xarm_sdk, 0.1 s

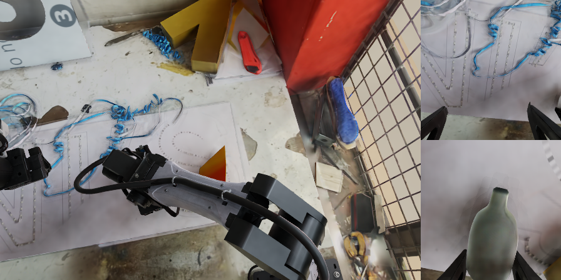R 232 55 103, 11 5 -99, 25 -97 -2, 46. L 292 313 238, 25 -4 -97, 17 -98 8, 91. Camera 48 -37 873, 38 -6 -92, -15 -99 0
right.set_servo_cartesian([232.1, 55.0, 103.4, -178.9, -6.6, 14.5])
right.set_gripper_position(426)
left.set_servo_cartesian([292.0, 312.8, 237.9, 175.1, -14.1, 11.3])
left.set_gripper_position(840)

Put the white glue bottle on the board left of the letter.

right.set_servo_cartesian([230.6, 50.4, 97.5, -180.4, -6.2, 15.1])
right.set_gripper_position(21)
left.set_servo_cartesian([292.1, 312.6, 238.2, 175.1, -14.2, 11.2])
left.set_gripper_position(850)
